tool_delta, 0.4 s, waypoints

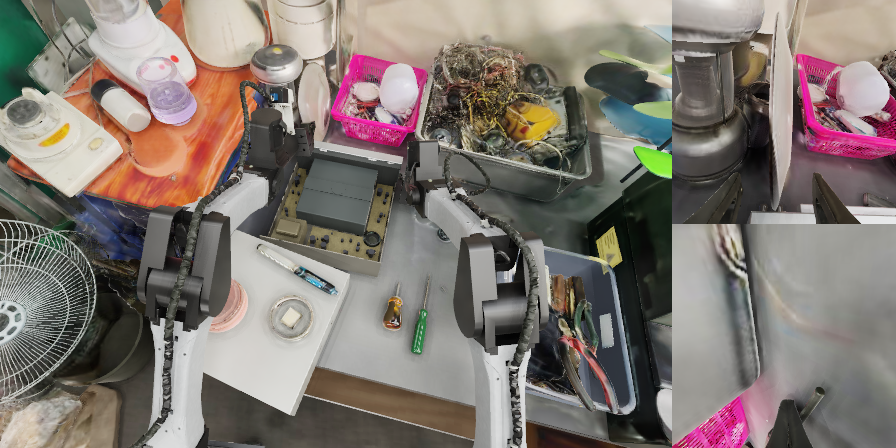R 199 686 529, 12 71 69, -20 70 -69, 1. L -77 575 604, 31 30 90, 94 -23 -25, 51. Camera 699, 0 86 51, 100 -1 0

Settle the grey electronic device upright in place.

R500510503497500499501 L502500500500501500501
